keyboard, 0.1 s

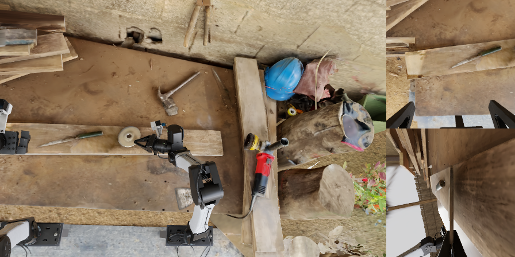R 54 1082 367, -93 34 16, 33 94 -8, 3. L -337 842 269, 1 88 48, 100 1 -3, 95. Camera 1147, 26 89 38, 96 -28 0

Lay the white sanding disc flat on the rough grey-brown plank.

R> x3
